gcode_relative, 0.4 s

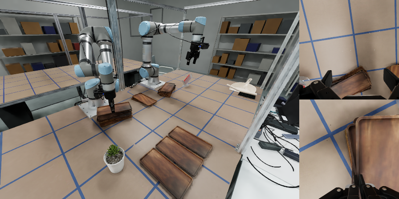R 292 -378 103, -1 0 -100, -90 43 0, 6. L 505 267 354, -6 -4 -100, -12 -99 5, 87. Camera 958 -691 592, -61 62 -50, 72 70 0

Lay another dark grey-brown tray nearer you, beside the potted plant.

T1 G91 G1 X0.4 Y0.5 Z-0.3 A0.0 B0.0 C0.0 S0.3
T2 G91 G1 X0.0 Y0.0 Z0.0 A0.0 B0.0 C0.0 S87.5
